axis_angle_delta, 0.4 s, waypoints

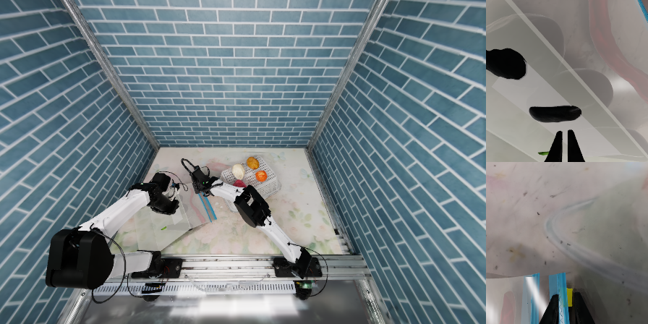R 415 193 16, 49 44 -75, 52 -84 -15, 15. L 230 284 69, 7 -5 -100, -17 -99 4, 6. Camera -57 -61 801, 64 -1 -77, -1 -100 1

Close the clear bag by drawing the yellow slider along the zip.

right position: 0.0 0.0 0.8; rotation: 0.97 0.10 -0.20 1.2; gripper: 2.9
left position: -0.8 0.2 -0.8; rotation: 0.16 0.99 0.00 3.2; gripper: 0.6
